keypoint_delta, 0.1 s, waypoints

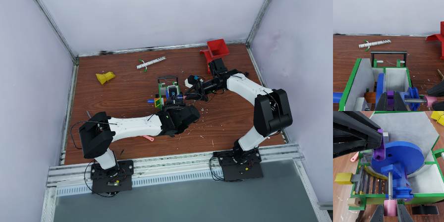R 84 781 484, -85 52 -9, -9 4 100, 14. L 8 740 453, -11 30 95, 99 0 11, 6. Camera 936, -2 89 46, 100 2 0

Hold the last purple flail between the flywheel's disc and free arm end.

R500500500499500514501500486 L500505505496504498509504500
